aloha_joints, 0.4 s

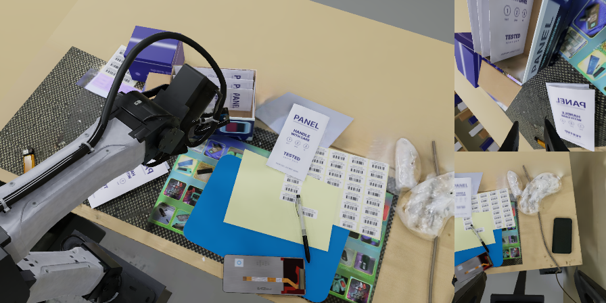R joints -13 77 99 -85 -6 -12, 274 -271 307, 47 1 -88, 2 -100 0, 92. L joints -8 78 58 -51 -28 44, 300 270 140, 36 43 -83, -62 -55 -56, 23. Camera 69 -6 780, 35 20 -92, 50 -87 0
[-0.139, 1.363, 1.016, -0.883, -0.482, 0.774, 0.25, -0.224, 1.346, 1.731, -1.480, -0.107, -0.207, 1.00]

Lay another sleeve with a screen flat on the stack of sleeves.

[-0.039, 1.642, 1.367, -1.003, -0.210, 0.993, 0.24, -0.224, 1.346, 1.731, -1.480, -0.107, -0.207, 1.00]
